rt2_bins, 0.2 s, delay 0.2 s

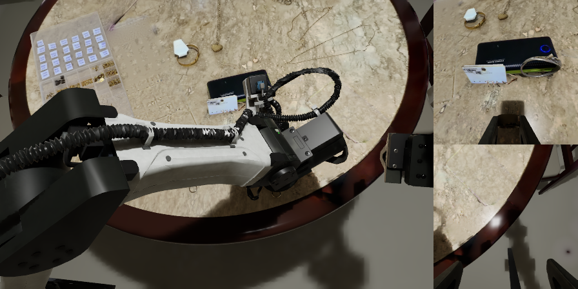R 262 -266 122, 48 -1 -88, 0 -100 1, 89. L 350 -4 51, 77 28 -58, 28 -96 -9, 22. Camera 42 -13 568, 44 11 -89, 10 -99 -7

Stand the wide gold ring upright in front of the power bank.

0 128 128 128 128 128 128 11 128 129 116 127 129 127 205
